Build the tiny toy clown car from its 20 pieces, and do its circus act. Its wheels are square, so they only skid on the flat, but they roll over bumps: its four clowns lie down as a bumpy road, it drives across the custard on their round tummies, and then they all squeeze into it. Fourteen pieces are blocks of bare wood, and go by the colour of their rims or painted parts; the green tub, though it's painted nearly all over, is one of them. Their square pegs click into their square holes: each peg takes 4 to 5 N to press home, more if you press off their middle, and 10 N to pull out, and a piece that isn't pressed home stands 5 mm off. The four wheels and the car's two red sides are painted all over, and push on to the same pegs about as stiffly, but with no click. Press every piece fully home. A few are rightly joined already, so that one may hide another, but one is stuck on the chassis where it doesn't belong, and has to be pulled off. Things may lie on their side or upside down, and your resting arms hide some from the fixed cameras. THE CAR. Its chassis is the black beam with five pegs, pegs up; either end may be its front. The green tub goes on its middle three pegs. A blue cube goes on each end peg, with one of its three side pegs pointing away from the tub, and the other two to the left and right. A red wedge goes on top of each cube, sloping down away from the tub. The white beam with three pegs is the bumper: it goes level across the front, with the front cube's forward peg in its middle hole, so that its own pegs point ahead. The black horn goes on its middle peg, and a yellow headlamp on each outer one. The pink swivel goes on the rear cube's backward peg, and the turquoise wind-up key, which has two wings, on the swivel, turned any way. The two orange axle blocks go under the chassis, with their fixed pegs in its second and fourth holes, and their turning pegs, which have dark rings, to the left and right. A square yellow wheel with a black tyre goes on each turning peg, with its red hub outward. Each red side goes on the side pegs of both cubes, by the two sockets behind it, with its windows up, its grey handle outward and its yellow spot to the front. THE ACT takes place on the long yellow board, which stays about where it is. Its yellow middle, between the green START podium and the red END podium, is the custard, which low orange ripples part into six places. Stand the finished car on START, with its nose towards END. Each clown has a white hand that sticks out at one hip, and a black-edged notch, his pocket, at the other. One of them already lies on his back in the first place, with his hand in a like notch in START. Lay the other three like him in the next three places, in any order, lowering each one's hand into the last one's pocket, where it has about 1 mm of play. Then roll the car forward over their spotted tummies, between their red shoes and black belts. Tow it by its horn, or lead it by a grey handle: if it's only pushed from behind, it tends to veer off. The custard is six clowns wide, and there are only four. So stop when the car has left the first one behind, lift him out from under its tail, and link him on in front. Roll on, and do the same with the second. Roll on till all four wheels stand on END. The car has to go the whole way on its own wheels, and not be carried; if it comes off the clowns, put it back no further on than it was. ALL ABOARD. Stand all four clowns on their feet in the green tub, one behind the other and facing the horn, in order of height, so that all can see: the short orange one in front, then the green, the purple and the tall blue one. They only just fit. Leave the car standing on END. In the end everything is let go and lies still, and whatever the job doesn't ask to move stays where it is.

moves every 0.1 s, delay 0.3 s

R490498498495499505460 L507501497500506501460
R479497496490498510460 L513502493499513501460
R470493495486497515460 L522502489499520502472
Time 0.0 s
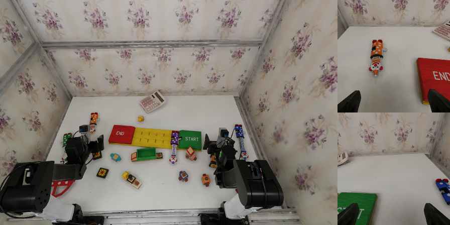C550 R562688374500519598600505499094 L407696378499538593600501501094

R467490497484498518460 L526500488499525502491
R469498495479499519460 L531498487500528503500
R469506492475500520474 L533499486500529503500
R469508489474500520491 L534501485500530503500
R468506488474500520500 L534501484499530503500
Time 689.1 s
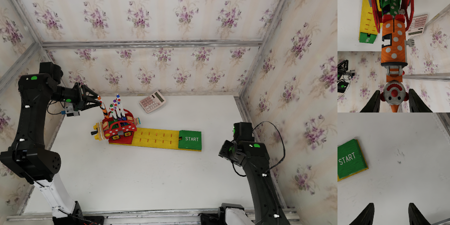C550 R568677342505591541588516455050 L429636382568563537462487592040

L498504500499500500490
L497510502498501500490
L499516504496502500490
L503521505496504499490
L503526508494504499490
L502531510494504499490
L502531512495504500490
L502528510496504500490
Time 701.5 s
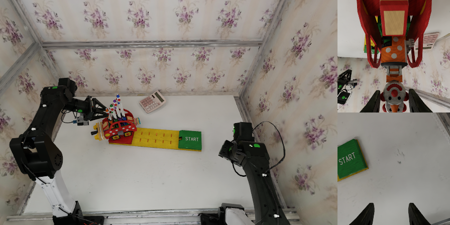C550 R568677342505591541588516455050 L430661387571566526468497595040

L501503501
L501503500
L501503500
L501503501
L501503500
L501503500
L501503500
L501503500
L501503500
L501503500
L500503500
L500503500
L500503500
L500503500
L500503500499500500514
L500503500499500500514
L500503500499500500513
L500502500
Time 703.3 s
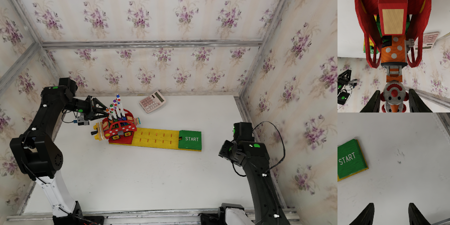C550 R568677342505591541588516455050 L431661387571565526468496595040

L499502500
L499502500
L489494497
L478486495
L466475490502499501500
L456468485504499501500
L463474471502495500527
L475482460499492497527
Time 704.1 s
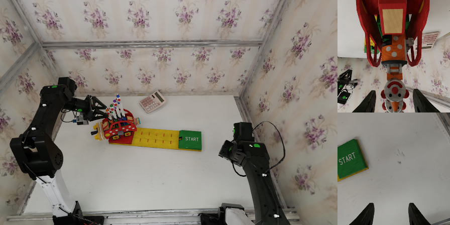C550 R568677342505591541588516455050 L429660387571566527468496595052

L487488455497490496514
L493486457499489495500
L496487464501488496500
L497493471500488495500
L497496478500489495500
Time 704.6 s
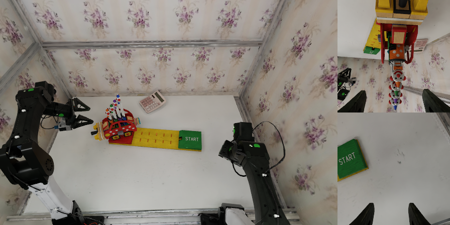C550 R568677342505591541588516455050 L416655376567567532459497591079

L497494488501492496500
L497494491501493496500
L499494492501494496500
L499496489501495496500
L500494489501495497500
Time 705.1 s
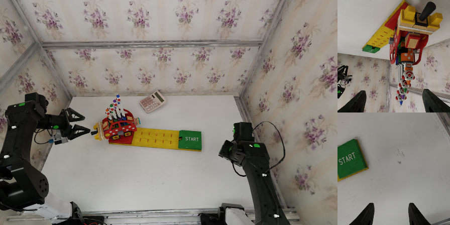C550 R568677342505591541588516455050 L415656365564566539448501585079

L500493490502496497500
L500494491502496497500
L499495491501495497500
L499494492501496497500
L500492495502497497500
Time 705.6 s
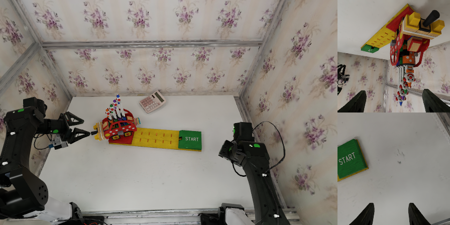C550 R568677342505591541588516455050 L414657361564565541444503583079

L500491497502498498500
L500492498502499498500
L500492498502499498500
L500492498502499498500
L500492498502499498500
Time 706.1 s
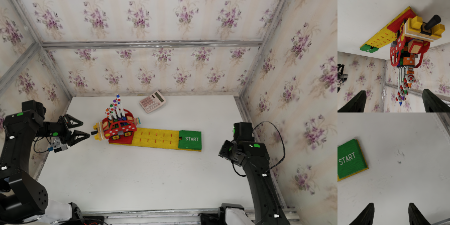C550 R568677342505591541588516455050 L414658360563565542442503581079

L500492497502499498500
L500492497502499498500
L500493498
L501494498
L501494498
L501495498
L501495498
L501495498
L501494498
L501494498
L500495498
L500496498
L500496498
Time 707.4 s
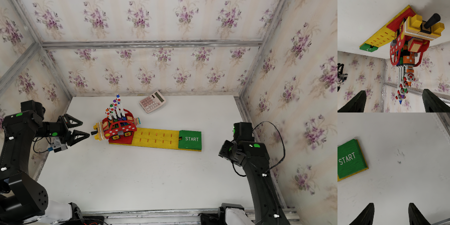C550 R568677342505591541588516455050 L414657360563564543441503581079

L500496498
L500496498
L500496498
L501496498
L501496498
L501497499
L501497499
L500498499
L500498499
L500498499
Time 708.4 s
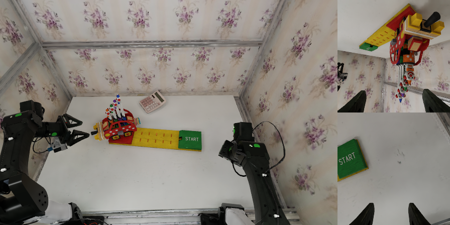C550 R568677342505591541588516455050 L414657359563564544441503581079

L501498499
L500498499
L500498499
L500498499
L501498499
